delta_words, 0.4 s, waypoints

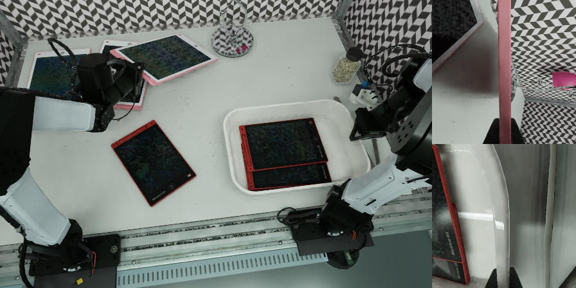R 373 642 357, -22 97 -1, 97 22 11, 7. L -206 585 547, 32 35 88, 25 -93 28, 6. Camera 704, 0 89 46, 100 0 0

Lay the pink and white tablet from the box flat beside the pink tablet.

R left 4 down 9 near 16 tipnear 4 tipleft 1 close 7 L left 2 down 34 near 6 tipnear 5 tipleft 4 open 23
